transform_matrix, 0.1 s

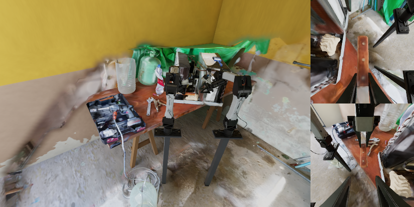R 293 -53 235, 1 87 -50, 100 -2 -1, 55. L 298 88 205, -1 -57 -82, -100 1 1, 25. Camera -818 308 874, 82 2 -58, 3 -100 1
right matrix: 0.018 1.000 0.012 0.293 0.501 -0.019 0.865 -0.053 0.865 -0.009 -0.501 0.235; gripper: 0.055
left matrix: -0.002 -1.000 -0.012 0.298 -0.824 0.008 -0.567 0.088 0.567 0.009 -0.824 0.205; gripper: 0.025

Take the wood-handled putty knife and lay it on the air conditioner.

right matrix: 0.016 1.000 0.012 0.294 0.501 -0.019 0.865 -0.053 0.865 -0.008 -0.501 0.235; gripper: 0.056
left matrix: 0.000 -1.000 -0.022 0.297 -0.811 0.012 -0.586 0.084 0.586 0.018 -0.810 0.207; gripper: 0.000
